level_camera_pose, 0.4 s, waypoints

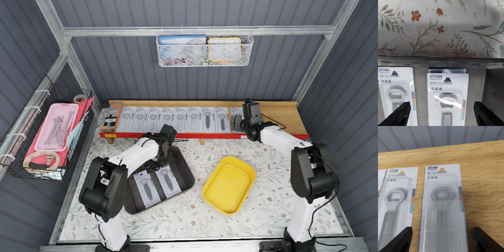R 242 777 636, -4 69 73, 99 10 -4, 76. L -137 837 445, -12 97 19, 89 2 45, 83. Camera 902, -1 78 62, 100 1 0
R560694409496569573599510496076 L466709361488597519589502545083

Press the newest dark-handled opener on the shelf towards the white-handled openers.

R561694417488569572598521497075 L466718364489597520589501545084
